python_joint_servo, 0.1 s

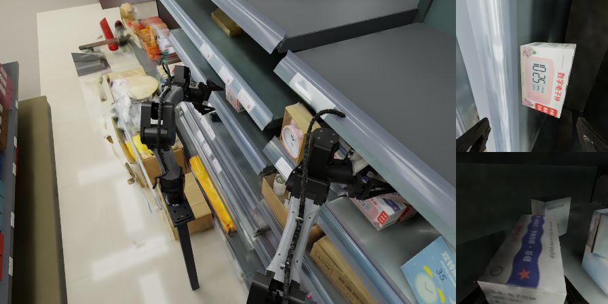R joints 42 101 107 -11 75 8, 425 -145 278, 84 -55 -2, -55 -84 -4, 60. L joints 61 81 63 -27 50 -55, 288 562 61, 89 2 -45, 45 5 89, 92. Camera -91 -382 823, 28 62 -73, 91 -41 0
right.servo_j([0.728, 1.771, 1.869, -0.200, 1.309, 0.139])
right.gripper.move(0.060)
left.servo_j([1.059, 1.414, 1.100, -0.466, 0.875, -0.963])
left.gripper.move(0.092)

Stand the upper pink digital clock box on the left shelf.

right.servo_j([0.736, 1.755, 1.800, -0.007, 1.282, -0.003])
right.gripper.move(0.036)
left.servo_j([1.047, 1.261, 0.996, -0.451, 0.911, -0.987])
left.gripper.move(0.093)
